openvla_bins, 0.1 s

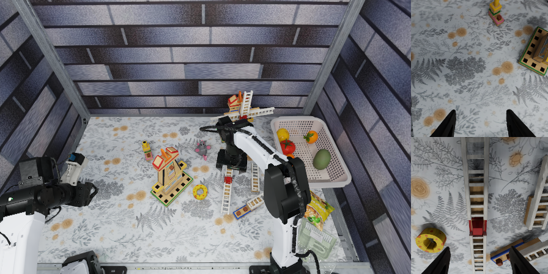R 98 131 899, 0 63 78, 98 14 -11, 65. L -382 166 729, 10 9 99, 98 14 -12, 57. Camera 874, 0 -64 -77

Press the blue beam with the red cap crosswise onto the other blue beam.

127 131 130 130 129 127 179 128 128 128 128 128 128 156
